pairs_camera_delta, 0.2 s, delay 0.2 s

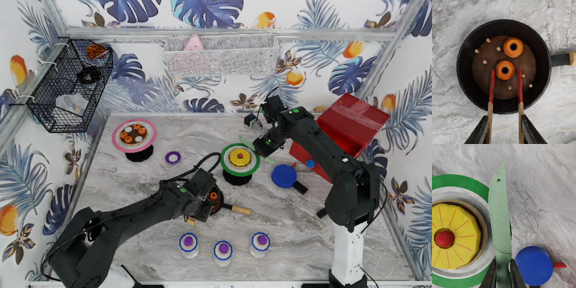R 154 25 907, -24 39 89, 75 -50 43, 15. L -54 219 865, 15 33 93, 91 31 -26, 37. Camera 874, 1 -62 -78

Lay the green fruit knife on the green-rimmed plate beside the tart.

R: position x=+1 y=+4 z=+6 rotation rx=-1.7 ry=+1.7 rz=+1.2 grip=-15 | L: position x=+3 y=-1 z=+8 rotation rx=-0.6 ry=-0.2 rz=+0.1
